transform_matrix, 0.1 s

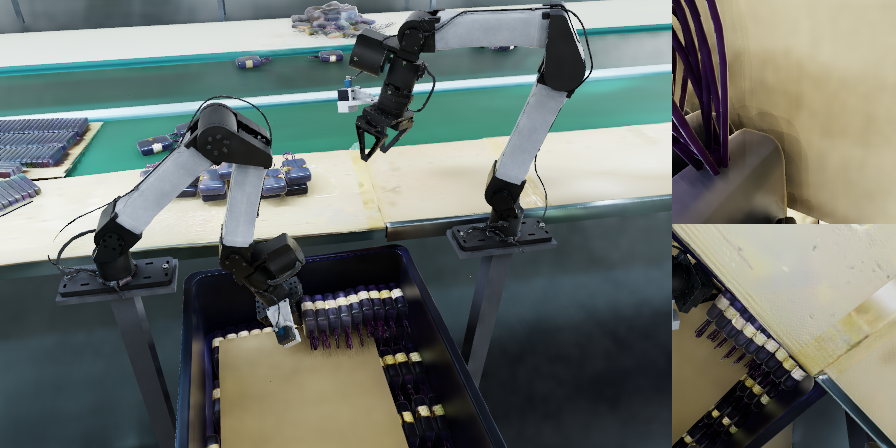R 109 -131 176, -1 28 -96, 69 -69 -21, 74. L 2 50 -169, 0 -48 -88, 1 88 -48, 0. Camera -813 116 697, 79 -14 -60, -18 -98 0
right matrix: 0.724 0.690 -0.010 0.109 0.665 -0.694 0.277 -0.131 0.184 -0.206 -0.961 0.176; gripper: 0.074
left matrix: -1.000 0.006 0.004 0.002 0.003 0.879 -0.476 0.050 -0.006 -0.476 -0.879 -0.169; gripper: 0.000

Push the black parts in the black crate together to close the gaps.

right matrix: 0.724 0.690 -0.010 0.109 0.665 -0.694 0.276 -0.131 0.183 -0.206 -0.961 0.175
left matrix: -1.000 0.004 0.005 0.002 0.001 0.881 -0.473 0.071 -0.006 -0.473 -0.881 -0.151
